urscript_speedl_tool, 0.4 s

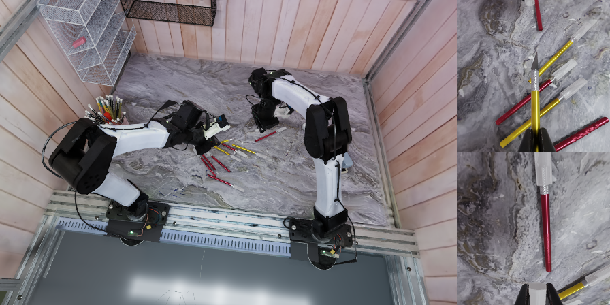R 144 791 531, -3 100 -4, 37 -3 -93, 11. L -26 777 457, 63 74 24, 37 -1 -93, 6. Camera 850, 2 88 47, 100 -2 0

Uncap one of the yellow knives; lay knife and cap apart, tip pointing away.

speedl(in_tool([0.000, 0.001, 0.002, 0.00, 0.00, 0.00]), a=5) # right
rq_move(255) # right
speedl(in_tool([-0.001, -0.001, 0.000, 0.00, 0.00, 0.00]), a=5) # left
rq_move(255) # left
